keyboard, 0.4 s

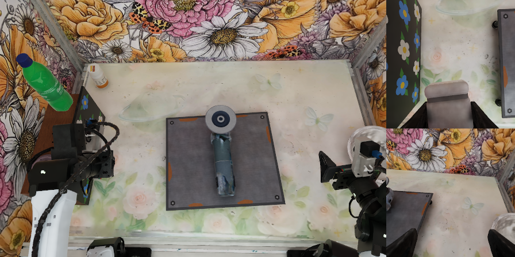R 358 687 259, -13 34 93, 99 1 14, 93. L -284 704 253, 1 90 43, 100 -1 0, 48. Camera 910, -4 89 45, 100 5 0

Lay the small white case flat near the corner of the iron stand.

L> d37 f22 s16 e1 x44
